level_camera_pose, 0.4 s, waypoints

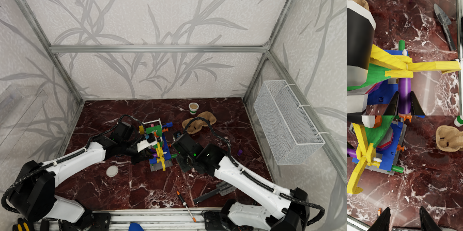R 51 697 337, -17 85 49, 86 -11 50, 43. L -108 755 372, 71 69 9, 26 -14 -95, 16. Camera 892, 0 78 63, 100 0 0
R513674334483585549586489550043 L473689343571569509526486405016

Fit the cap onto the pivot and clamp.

R530674340494592538569477568043 L472690343572570507525484405000
